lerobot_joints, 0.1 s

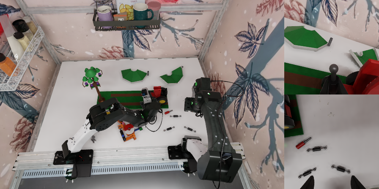R joints -8 54 51 -66 1 2, 197 -335 164, 34 -6 -94, -18 -98 -1, 53. L joints -66 136 75 43 -62 -35, 351 -120 83, 99 -5 -14, 0 -94 33, 13. Camera -193 -48 893, 55 -3 -83, -4 -100 0
{"right_j1.pos": -8.2, "right_j2.pos": 53.8, "right_j3.pos": 51.1, "right_j4.pos": -66.2, "right_j5.pos": 0.9, "right_j6.pos": 1.8, "right_grip.pos": 56, "left_j1.pos": -66.3, "left_j2.pos": 135.9, "left_j3.pos": 75.4, "left_j4.pos": 43.5, "left_j5.pos": -62.0, "left_j6.pos": -35.2, "left_grip.pos": 14}

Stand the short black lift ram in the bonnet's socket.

{"right_j1.pos": -8.2, "right_j2.pos": 53.8, "right_j3.pos": 51.1, "right_j4.pos": -66.2, "right_j5.pos": 0.9, "right_j6.pos": 1.8, "right_grip.pos": 56, "left_j1.pos": -66.3, "left_j2.pos": 136.0, "left_j3.pos": 75.4, "left_j4.pos": 43.8, "left_j5.pos": -62.0, "left_j6.pos": -35.2, "left_grip.pos": 0}
